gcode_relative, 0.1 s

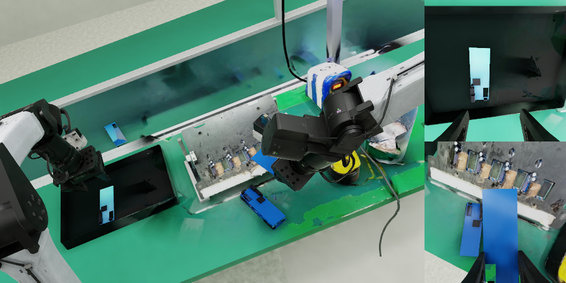R 205 -21 115, 51 24 -83, 44 -90 2, 39. L 382 397 110, 11 -10 -99, -2 -100 10, 59. Camera -216 128 710, 70 -4 -72, -28 -93 -23

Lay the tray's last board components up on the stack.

T1 G91 G1 X0.2 Y0.6 Z-0.8 A-0.1 B0.4 C-0.3 S27.8
T2 G91 G1 X0.8 Y1.1 Z-2.7 A0.3 B-0.2 C-0.2 S59.5
